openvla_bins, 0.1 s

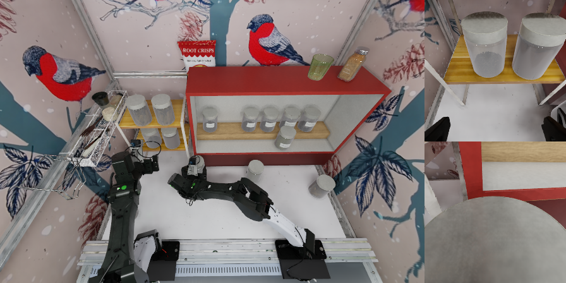R -81 133 924, 16 -54 83, 99 9 -13, 80. L -291 66 764, -1 -40 92, 100 -1 1, 92. Camera 883, 0 -65 -76

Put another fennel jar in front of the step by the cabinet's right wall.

128 128 128 128 128 128 205 128 128 128 128 128 128 255
